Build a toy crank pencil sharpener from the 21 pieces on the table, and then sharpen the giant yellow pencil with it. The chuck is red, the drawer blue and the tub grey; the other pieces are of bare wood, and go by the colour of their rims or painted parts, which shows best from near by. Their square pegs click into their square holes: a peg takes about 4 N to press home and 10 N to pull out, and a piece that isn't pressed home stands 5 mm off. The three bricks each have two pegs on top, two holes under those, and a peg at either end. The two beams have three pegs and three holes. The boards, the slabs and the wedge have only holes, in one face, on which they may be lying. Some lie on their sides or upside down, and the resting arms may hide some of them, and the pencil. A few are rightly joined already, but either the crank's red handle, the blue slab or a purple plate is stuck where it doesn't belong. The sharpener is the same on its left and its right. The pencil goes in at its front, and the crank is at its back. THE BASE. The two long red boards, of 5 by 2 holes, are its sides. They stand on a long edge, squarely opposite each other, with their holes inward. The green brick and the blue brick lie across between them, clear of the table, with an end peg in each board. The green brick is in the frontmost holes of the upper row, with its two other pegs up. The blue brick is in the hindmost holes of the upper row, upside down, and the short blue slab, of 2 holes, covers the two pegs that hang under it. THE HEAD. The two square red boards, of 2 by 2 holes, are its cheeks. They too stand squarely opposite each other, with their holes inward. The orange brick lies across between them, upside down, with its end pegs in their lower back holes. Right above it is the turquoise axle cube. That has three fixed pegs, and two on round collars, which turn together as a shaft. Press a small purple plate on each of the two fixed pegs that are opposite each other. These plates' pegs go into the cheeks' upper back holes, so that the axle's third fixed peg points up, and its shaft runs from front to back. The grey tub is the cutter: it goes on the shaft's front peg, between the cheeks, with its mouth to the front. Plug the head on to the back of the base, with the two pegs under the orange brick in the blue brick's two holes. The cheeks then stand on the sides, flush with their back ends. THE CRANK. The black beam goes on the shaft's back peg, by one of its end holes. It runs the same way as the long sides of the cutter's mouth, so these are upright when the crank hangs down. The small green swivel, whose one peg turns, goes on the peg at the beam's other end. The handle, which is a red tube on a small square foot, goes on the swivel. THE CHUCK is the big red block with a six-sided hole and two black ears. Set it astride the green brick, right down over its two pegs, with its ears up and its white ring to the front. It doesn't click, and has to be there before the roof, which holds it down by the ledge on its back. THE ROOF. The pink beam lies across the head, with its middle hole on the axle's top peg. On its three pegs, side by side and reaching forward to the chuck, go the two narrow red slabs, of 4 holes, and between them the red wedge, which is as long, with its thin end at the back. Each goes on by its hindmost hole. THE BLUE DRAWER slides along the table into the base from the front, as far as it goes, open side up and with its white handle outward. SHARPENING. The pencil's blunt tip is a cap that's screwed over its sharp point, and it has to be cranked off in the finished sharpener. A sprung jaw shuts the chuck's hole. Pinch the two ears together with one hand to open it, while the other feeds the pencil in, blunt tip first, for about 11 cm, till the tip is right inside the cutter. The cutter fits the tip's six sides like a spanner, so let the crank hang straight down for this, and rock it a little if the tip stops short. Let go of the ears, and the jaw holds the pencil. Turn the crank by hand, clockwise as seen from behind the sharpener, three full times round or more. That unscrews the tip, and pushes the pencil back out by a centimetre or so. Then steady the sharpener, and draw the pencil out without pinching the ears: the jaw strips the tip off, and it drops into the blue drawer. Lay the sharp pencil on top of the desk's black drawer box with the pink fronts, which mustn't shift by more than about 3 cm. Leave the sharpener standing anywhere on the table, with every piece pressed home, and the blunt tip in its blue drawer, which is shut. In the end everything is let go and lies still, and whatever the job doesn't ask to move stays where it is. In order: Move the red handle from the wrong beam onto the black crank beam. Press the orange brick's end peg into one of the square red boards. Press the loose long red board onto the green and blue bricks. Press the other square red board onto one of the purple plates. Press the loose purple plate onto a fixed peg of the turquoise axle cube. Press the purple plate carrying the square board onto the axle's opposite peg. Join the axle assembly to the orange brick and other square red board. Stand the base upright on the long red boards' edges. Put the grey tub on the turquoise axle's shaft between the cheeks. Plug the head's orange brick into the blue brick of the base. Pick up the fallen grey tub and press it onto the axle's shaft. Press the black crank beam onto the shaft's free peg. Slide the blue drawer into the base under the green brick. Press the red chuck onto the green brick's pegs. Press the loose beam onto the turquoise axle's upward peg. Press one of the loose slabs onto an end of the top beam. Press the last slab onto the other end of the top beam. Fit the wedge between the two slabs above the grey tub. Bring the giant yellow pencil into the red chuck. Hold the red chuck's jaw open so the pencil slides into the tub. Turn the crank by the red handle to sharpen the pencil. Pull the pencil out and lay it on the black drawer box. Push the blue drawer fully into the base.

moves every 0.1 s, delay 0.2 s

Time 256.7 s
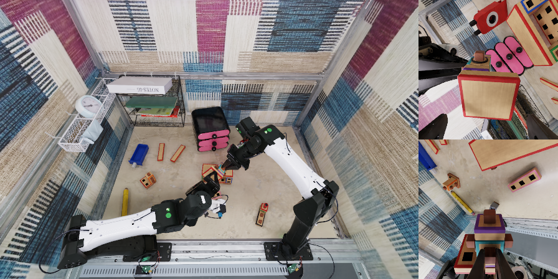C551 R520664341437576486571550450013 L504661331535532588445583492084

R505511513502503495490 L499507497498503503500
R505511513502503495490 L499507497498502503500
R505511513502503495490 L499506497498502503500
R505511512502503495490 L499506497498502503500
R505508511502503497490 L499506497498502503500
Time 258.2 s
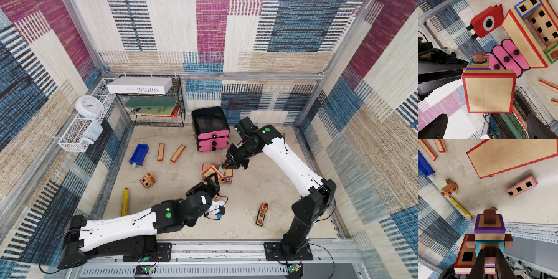C551 R520666344440579488572548450013 L505663330536534587443582492084

hold
hold
hold
hold
hold
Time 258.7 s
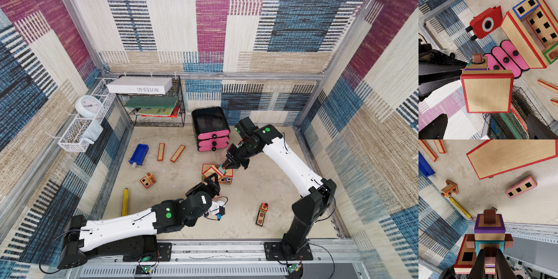C551 R521666344440579488572548450013 L505663330536535586442581492084

hold
hold
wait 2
L499500509501499498500
L499500517501498496500
L502502522501499496500
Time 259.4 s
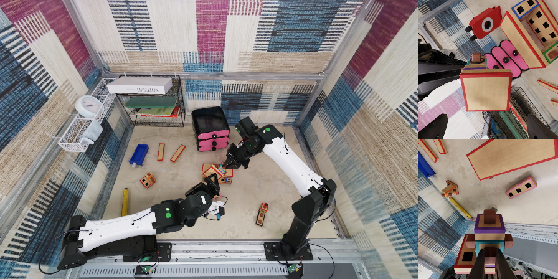C551 R521666344440579489572548449013 L504663330536535586442581491084

L509502521501501496500
L514504518501502497500
L516505516501502498500
L514503512501502498500
L511501510501502498500
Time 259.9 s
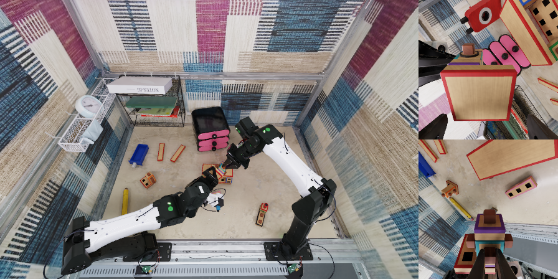C551 R521666344440579489572548449013 L503665338533534588443582489084

L509498506501502497500
L507497504501501497500
L507498502501501497500
L506499502
L506499502
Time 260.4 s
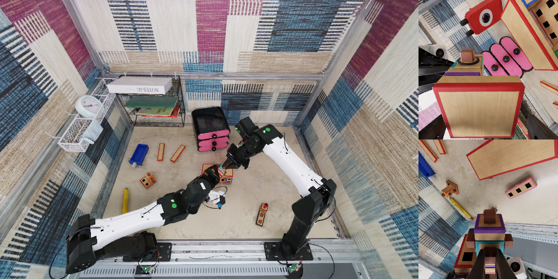C551 R521666344440579488572547449013 L505666341534534587443582490084

L505500502
L505500502
L505500502
L505500502
L505500502
L505500502
L505500502
L505500502
L504500502
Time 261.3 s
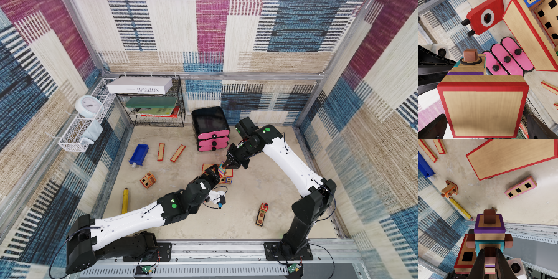C551 R521666344440579488572547449013 L505666341535534587444582490084

L503499501
L501498500
hold
hold
L504502498500501501500
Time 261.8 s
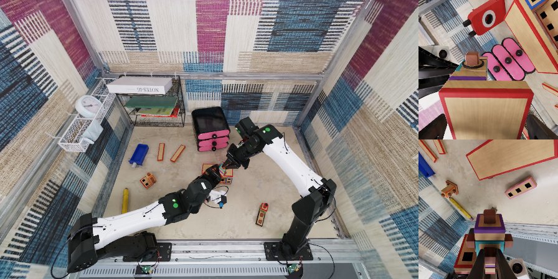C551 R521666344440579488572547449013 L506666341535533587445583491084

L507504495500503503500
L506504495501503503500
L504502497
L503502497
L503501497
L502502497
L502502497
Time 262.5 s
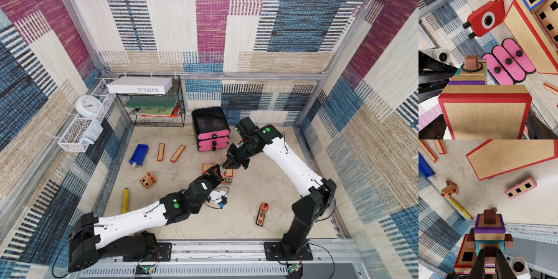C551 R521666344440579488572547449013 L507666341536533587443582492084

L502503498
L502502497
L502503497
L502503497
L502503497
L502503497
L502503497
L501502498
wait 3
L500500500499500500460
L500500500499500500460
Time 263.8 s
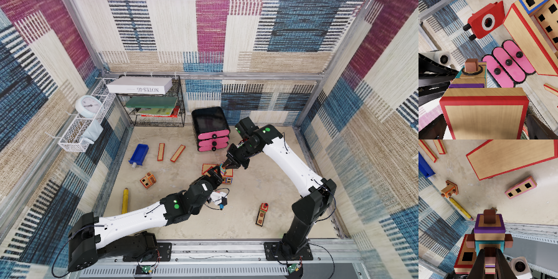C551 R521666344440579488572547449013 L508667340537534587443582493084

L500500500500500500460
L500500500500500500460
L500500500500499500460
L500500500500500500460
hold
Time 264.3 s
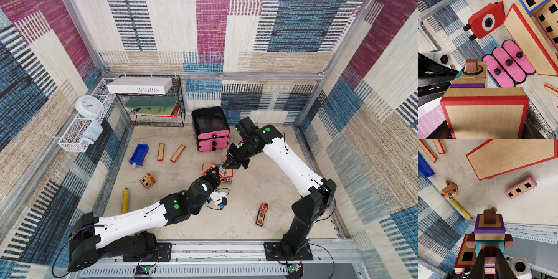C551 R521666344440579488572547449013 L508667340537533587443582493063

hold
hold
hold
R500500500500500500523
R500500500500500500523
R500500500500500500519
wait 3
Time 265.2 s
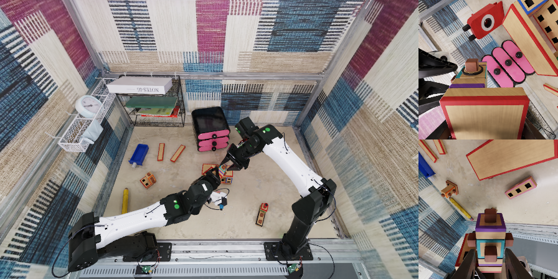C551 R521666344440579489572547449034 L508667340537534587442581493063

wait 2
R504494500
R508489501
R511484501
R512481501
R513483498
R513486497497498499500
R516491497497499497500 L493499513495495500490
R519494498498500496500 L485499526490491501490
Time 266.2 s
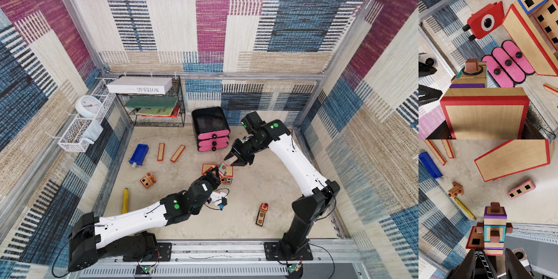C551 R525659346439579492571550450034 L508667340537534587442581493063

R529500501502503493500 L468498546482483500490
R538504504506506490500 L451500557476476499490
R545506504509507487500 L436506552470472497490
R548503503512508486500 L429514542466471495490
R539499503512506488500 L422523525463469492490
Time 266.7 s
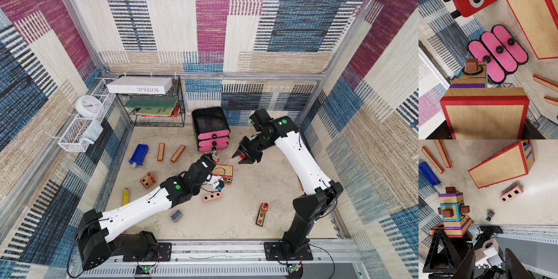C551 R535659348443582495572546448034 L498664358520546586446579470063

R531500504511505490500 L418527514462468490490
R518501504507502493500 L415531499462465487490
R510502503504501495500 L414532489462463485490
R505500503503500497500 L416533476463460481490
R503499502503500498500 L418532468464457479490
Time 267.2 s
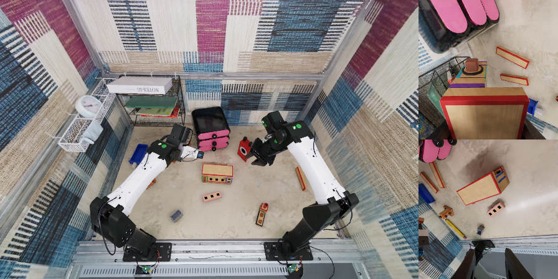C551 R547659347453588507573543447034 L469666375494572569474565429063

R503499501 L425531458465455477490
R503499501 L432527453467454476490
R502499500 L449523452471459477490
R502498500 L463519453475464478490
R502498499 L480516459480472482490
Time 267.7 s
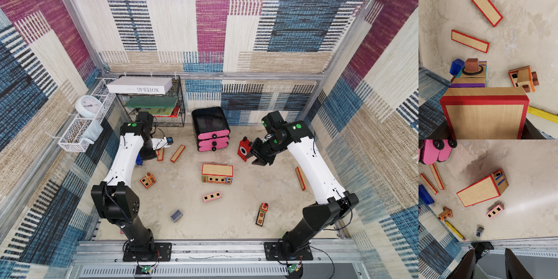C551 R547659348454589508574543447034 L428677372485595526539530413063

R502498499 L488513465483478484490
R502498499 L496515473487485488490
R502498499 L500517480490490491490
R502498499 L503518484492494493490
R502498499 L504520486493496495490
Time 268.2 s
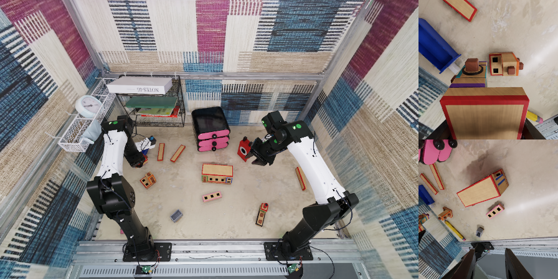C551 R547659348455589508574543448034 L416682363496600507568508427063

R501498499 L503514488495497496490
L502508490496497497490
L502503490497497497490
L502501490496497497490
L502501488496498497490
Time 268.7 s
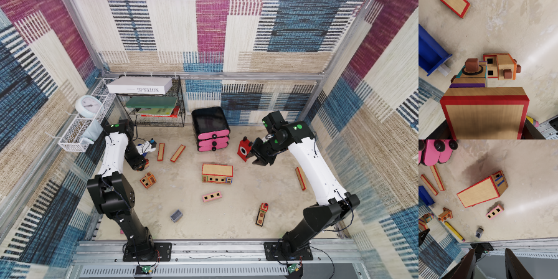C551 R548659348455589509574543448034 L417688361498600504570504428063

L502501488496498497490
L502501488496498497490
L502501487496498497490
L503501487495498497490
L503501487495498497490
L503501487495498497490
L503501487495498497490
L503501487495498497490
L502501488496498497490
L502501489496498498490
L501500492497499499490
L501499495
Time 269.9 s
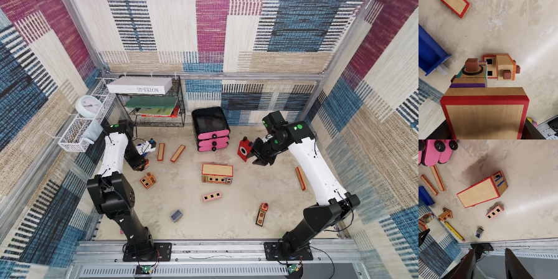C551 R548659348455589510574543448034 L417688361500600503571502430063

L501499496
L501499497
L501499497
L501499497
L501499497
L500499498
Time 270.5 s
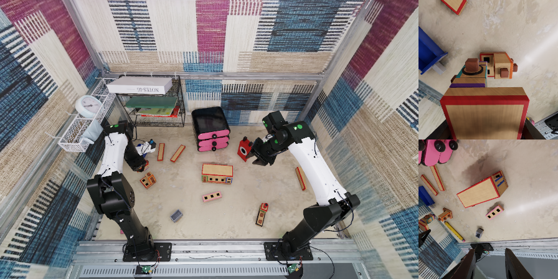C551 R548659348455589510574543448034 L417688360500600501571501430063

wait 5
L500503499
L500508498
L500512497
L500512499
L499510502504500500490
L499509503504500501490
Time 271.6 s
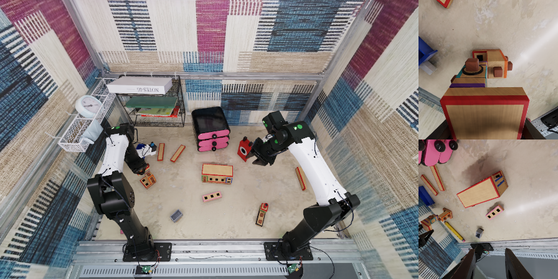C551 R548659348455589510574543448034 L417692357501600497571497430063

L498510502504500501490
L499510502504500501490
L499511502504500501490
L499511502503501501490
L499511502503501501490
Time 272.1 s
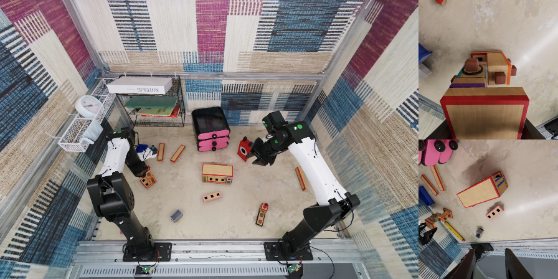C551 R548659348455589510574543448034 L417697356501600498572498430063

L499511502503501500490
L499511501503501500490
L498510502503501501490
L499506503503501501490
L499502504503501501490
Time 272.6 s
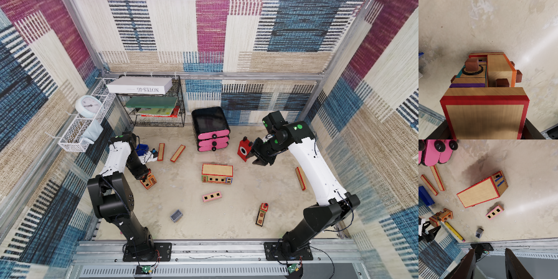C551 R548659348455589510574543448034 L417702355501600498572498431063

L499499504503501501490
L499499503503501501490
L499499502
L499499502
L499499503
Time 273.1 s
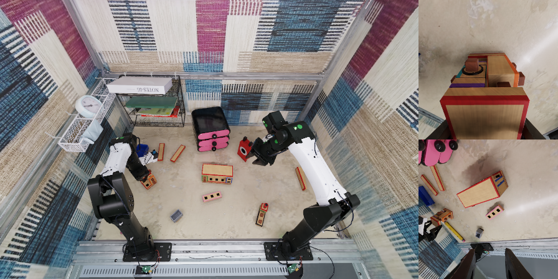C551 R548659348455589510574543448034 L417704355501600498572498431063

L499499502
L500499502
hold
hold
L502499501502501502490
